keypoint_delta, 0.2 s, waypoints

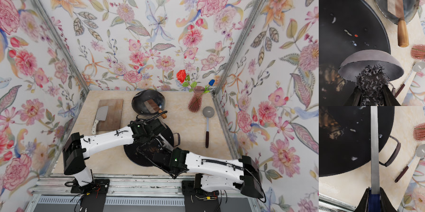R 102 740 269, 16 78 60, 63 -55 55, 18. L -25 719 391, 18 81 57, 62 -54 57, 31. Camera 875, 1 77 64, 100 -1 0

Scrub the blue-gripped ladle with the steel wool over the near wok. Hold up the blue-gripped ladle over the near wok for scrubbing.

R500500500511490510489510490 L499495499482515484521482519
